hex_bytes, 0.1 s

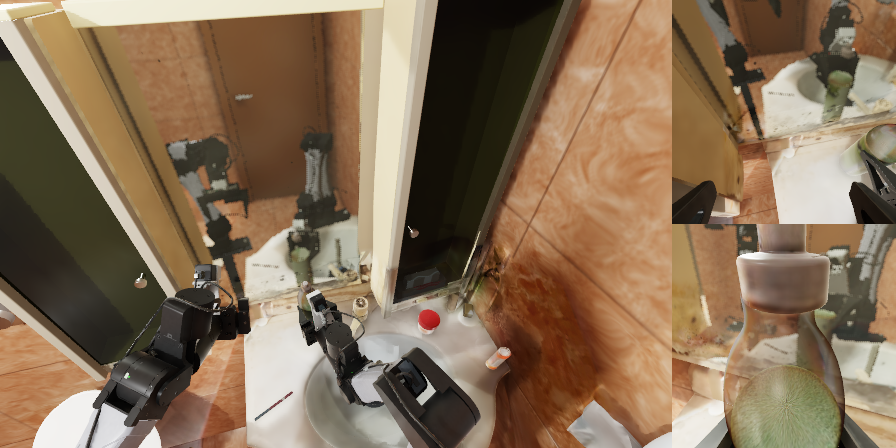R -78 736 428, -49 12 87, 87 -1 49, 56. L -246 578 342, -3 54 84, 100 1 3, 92. Camera 895, -1 71 71, 100 1 0

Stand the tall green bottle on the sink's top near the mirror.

800800800806800809837800800800800800800000
